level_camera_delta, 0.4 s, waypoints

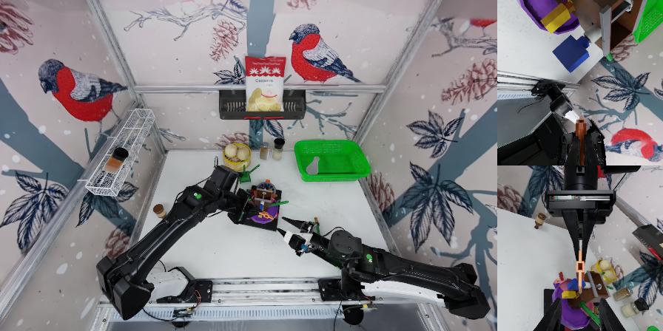R 115 615 270, -79 14 59, 41 -60 69, 36. L 36 623 322, 79 61 7, 40 -60 69, 3. Camera 901, 0 76 65, 100 -1 0

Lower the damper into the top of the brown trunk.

R502507501498502498501 L500500500500500500497
